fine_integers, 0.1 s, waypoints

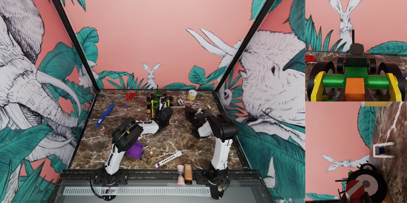R 470 -215 90, 97 23 -9, -9 0 -100, 17. L 453 -6 159, 98 7 -17, 7 -100 1, 22. Camera -118 71 880, 63 -2 -77, 0 -100 2
47018,-21460,9006,-13719,11026,-9842,1741,45305,-618,15873,-23684,-932,-19992,2156

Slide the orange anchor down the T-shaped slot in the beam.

46965,-21503,9055,-13729,11047,-9842,0,45121,-664,14565,-23949,-403,-19610,66
